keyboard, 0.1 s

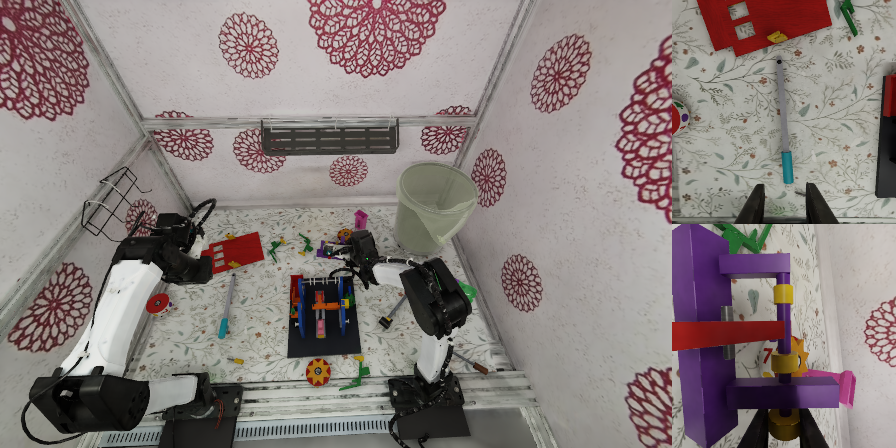R 49 789 578, -29 56 77, 13 -78 62, 21. L -363 650 370, 0 95 31, 100 -1 4, 25. Camera 884, 0 76 65, 100 0 0

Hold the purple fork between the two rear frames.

R> a2 r1 w1 i1 q1 l1 x21
